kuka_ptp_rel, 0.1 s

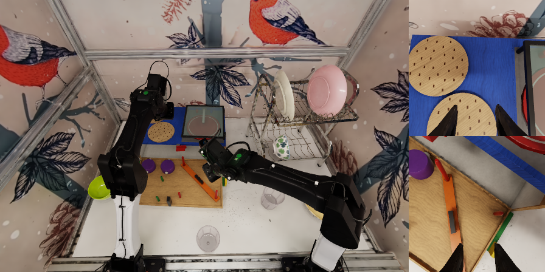R joints 52 106 87 -40 16 13, 326 32 154, 51 22 -83, 53 -84 9, 33. L joints -9 129 138 -64 -4 -6, 553 235 233, 57 0 -82, -2 -100 -1, 44. Camera -48 61 797, 64 0 -77, -1 -100 -1

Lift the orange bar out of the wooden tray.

R: PTP_REL {A1 0.11, A2 1.61, A3 1.37, A4 -0.28, A5 -0.85, A6 -0.43}
R: GRIP(32.2)
L: PTP_REL {A1 -0.02, A2 -0.19, A3 -0.36, A4 0.17, A5 0.00, A6 -0.01}
L: GRIP(44.4)
